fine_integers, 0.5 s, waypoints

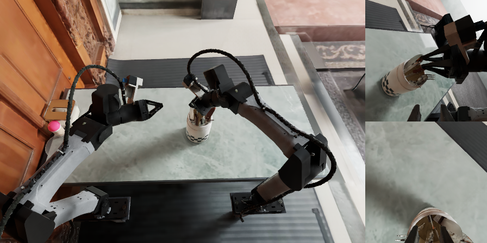R 340 -60 236, 42 49 -76, 77 -63 2, 25. L 279 72 307, 46 -82 -34, -43 -55 72, 23. Camera -132 10 892, 51 -3 -86, -4 -100 1
34008,-5955,23625,-24436,-11685,-9190,2462,27914,7175,30687,19985,-1893,8026,2322

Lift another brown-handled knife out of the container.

35076,-5613,19477,-25101,-10792,-9587,2402,27919,7187,30690,19983,-1886,8037,2360
